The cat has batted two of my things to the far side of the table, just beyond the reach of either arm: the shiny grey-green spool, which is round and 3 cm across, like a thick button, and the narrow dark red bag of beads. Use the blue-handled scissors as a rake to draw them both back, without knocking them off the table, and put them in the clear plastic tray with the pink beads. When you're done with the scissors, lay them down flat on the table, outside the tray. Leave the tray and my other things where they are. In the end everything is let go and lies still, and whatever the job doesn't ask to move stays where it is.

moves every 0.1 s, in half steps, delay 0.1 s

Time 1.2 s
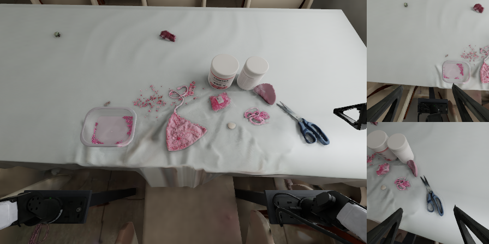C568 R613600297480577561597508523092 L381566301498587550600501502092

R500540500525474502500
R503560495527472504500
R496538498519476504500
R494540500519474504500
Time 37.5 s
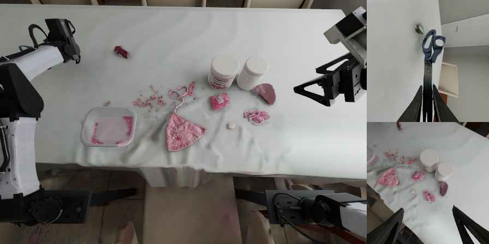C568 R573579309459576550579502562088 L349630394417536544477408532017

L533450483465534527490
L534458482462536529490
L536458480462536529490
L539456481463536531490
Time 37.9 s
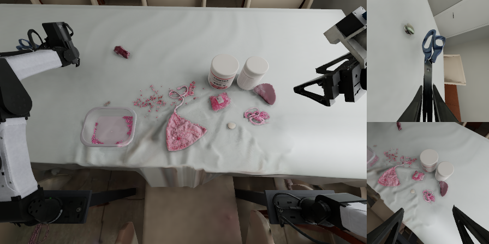C568 R573579309459576550579502562088 L352629392421534551494413549017

L540452479465536530490
L540452479466536528490
L539454481468536530490
L539454481469536529490
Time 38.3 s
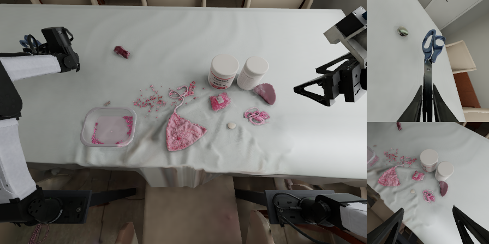C568 R573579309459576550579502562088 L356630388428535559518426565017

L540458479468538530490
L540458479468538530490
L541458481469538529490
L539458481469536529490
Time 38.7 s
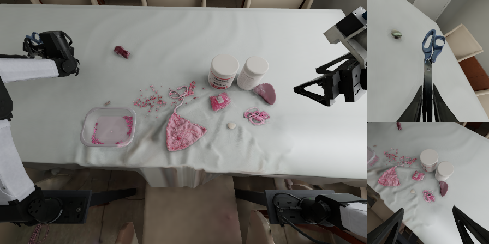C568 R573579309459576550579502562088 L359631386434538565536441572017

L539458481471536527490
L537458482471538527490
L537460482471538527490
L536462480471538527490
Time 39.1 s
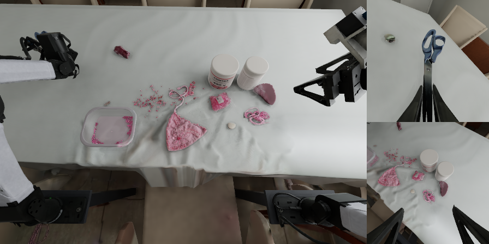C568 R573579309459576550579502562088 L362631383441542569556460572017

L533466480471538527490
L531468481471538527490
L529470481472538529490
L532480476472532526490
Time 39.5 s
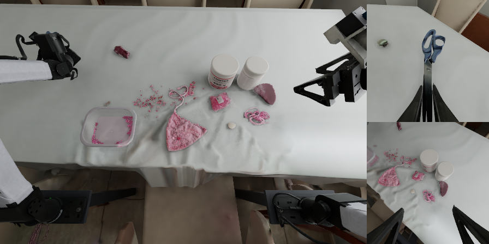C568 R573579309459576550579502562088 L365632382449548571573480566017

L535492468473528520490
L529486473483518514490
L524488479491512508490
L520488486495506504490
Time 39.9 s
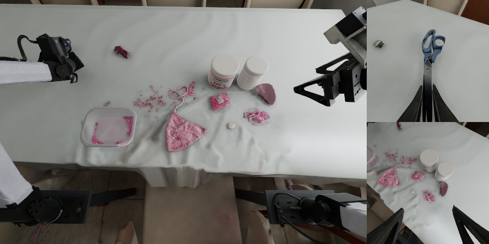C568 R573579309459576550579502562088 L368636379453554570582496557017

L516496484
L514502483496502501490
L514506483
L514510483
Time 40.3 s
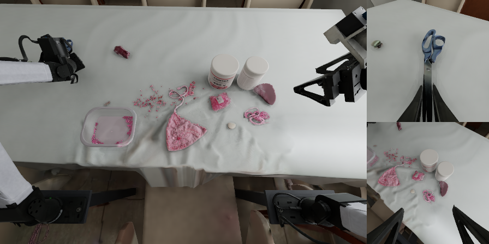C568 R573579309459576550579502562088 L368637378454555570583498556017

L514516483494500500490
L514520483493500501490
L514524483493500501490
L514524483493500501490
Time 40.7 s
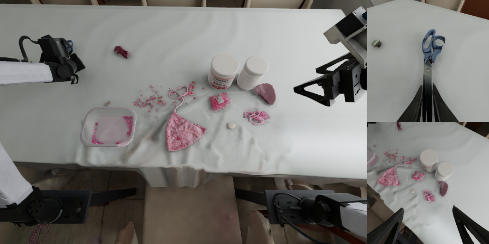C568 R573579309459576550579502562088 L369637378454555570583499556017

L513524481493500501490
L511522483493500501490
L511520483494500500490
L511520483494500500490
L511520483494500500490
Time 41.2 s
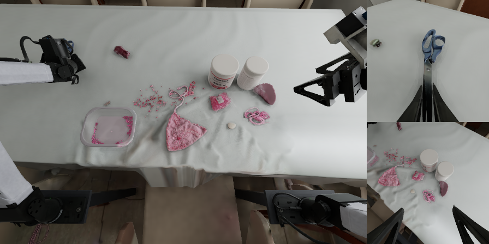C568 R573579309459576550579502562088 L369638377454556569583499555017

L511516485
L505508490
L500502494
L497498497
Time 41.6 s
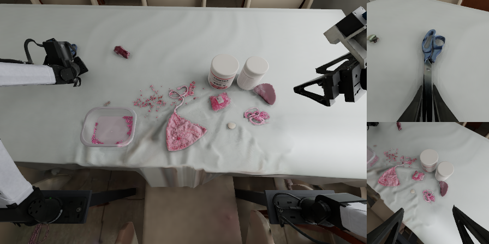C568 R573579309459576550579502562088 L371640376455557569584501555017

L496498498
L497496500
L497496500
L497496500
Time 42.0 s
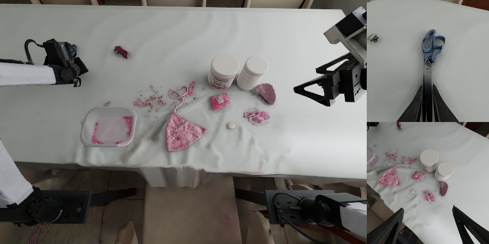C568 R573579309459576550579502562088 L371640376455557568584501555017

hold
hold
L500498500500500500530
L500498500500500500530
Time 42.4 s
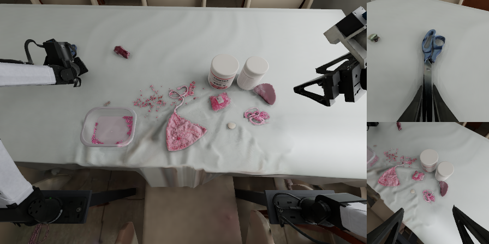C568 R573579309459576550579502562088 L370640376454557568583501555020

L500498500500500500522
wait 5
L500462506508500501500
L499426511516500500500
L469406516516502500506
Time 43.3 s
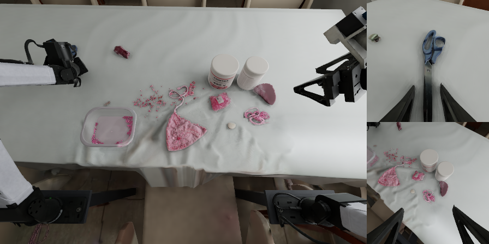C568 R573579309459576550579502562088 L370640376454557568583501556045

L438392523514504498506
L418414524509506498505
L402432530506508498500
L410446529504510499500
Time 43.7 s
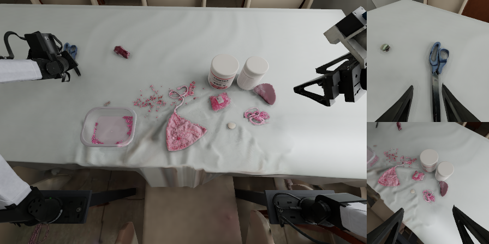C568 R573579309459576550579502562088 L362632376454557568582498557052

L418452533503514500500
L422464532500516500500
L421478530497516500500
L418496527494516500500
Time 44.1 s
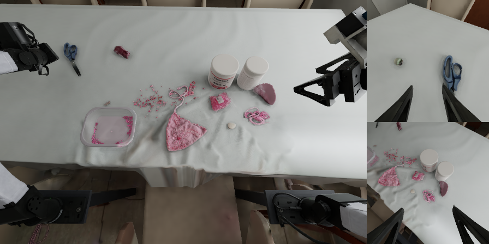C568 R573579309459576550579502562088 L347625379456557569583497555053

L417510526490516498500
L418512524490516498500
L418504527494514500505
L423498526497514500505
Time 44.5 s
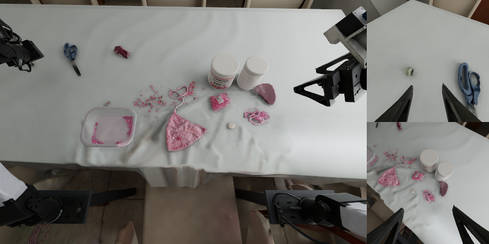C568 R573579309459576550579502562088 L330625380459563566585499553055

L434500524497514500500
L444502521497514500500
L464504520500512500500
L473514518500510500500
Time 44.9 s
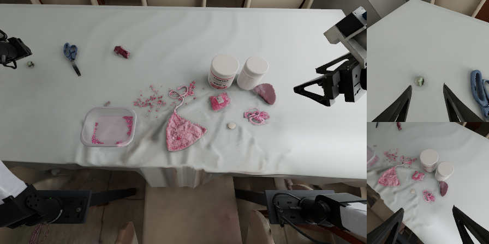C568 R573579309459576550579502562088 L321624382461564566586500551057

L478520514497510500500
L476524512496508498500
L474524509496508498500
L474520509499506498500
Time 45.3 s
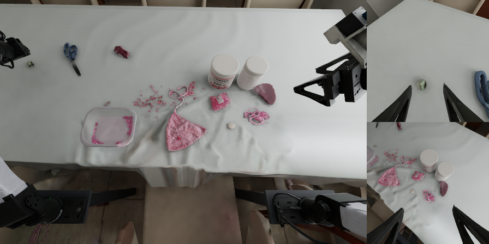C568 R573579309459576550579502562088 L318626383464567565587500549057

L474518509500506500500
L476518509500506500500
L478518508499506498500
L482516507499506498500
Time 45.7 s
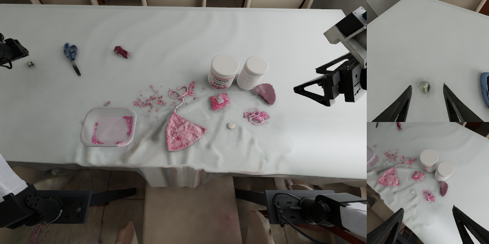C568 R573579309459576550579502562088 L316627383464568564587500549057

L485512507
L489510509
L491510508
L492512506
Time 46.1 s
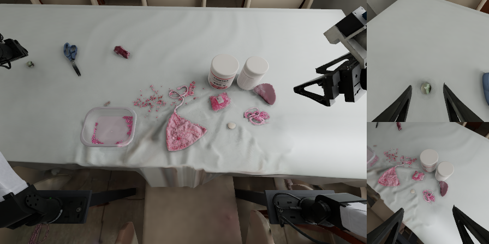C568 R573579309459576550579502562088 L315627384465568564588500548057

L491514505
L493512504
L494506502
L497498503
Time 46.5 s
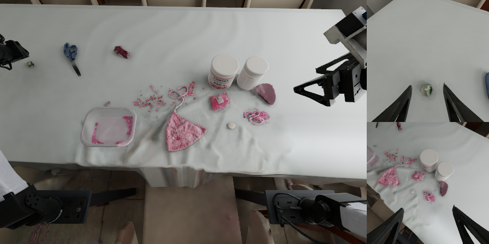C568 R573579309459576550579502562088 L314629384466568565588500547057

L500494503
L500494503
hold
hold
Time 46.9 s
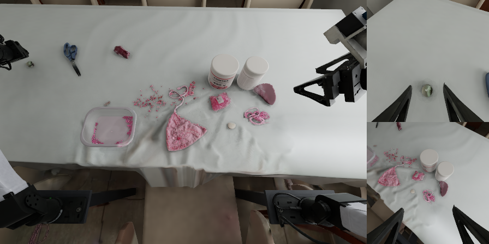C568 R573579309459576550579502562088 L314629384466568565589499546057

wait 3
L500520497497500500500
L500534497496500498500
L499536496
L500544494492498496500
